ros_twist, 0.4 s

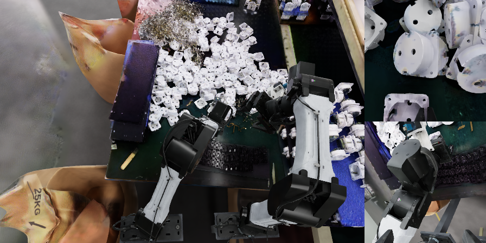R 302 -159 318, 22 48 -85, -53 -67 -51, 72. L 415 -90 28, 47 -15 -87, -30 -95 1, 5. Camera -19 59 982, 43 -2 -90, -4 -100 0

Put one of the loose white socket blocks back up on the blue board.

right_twist: {linear: {x: 0.000, y: 0.000, z: 0.000}, angular: {x: 0.00, y: 0.00, z: 0.00}}
right_gripper: {position: 0.071}
left_twist: {linear: {x: -0.001, y: -0.001, z: -0.001}, angular: {x: -0.01, y: -0.02, z: 0.01}}
left_gripper: {position: 0.000}
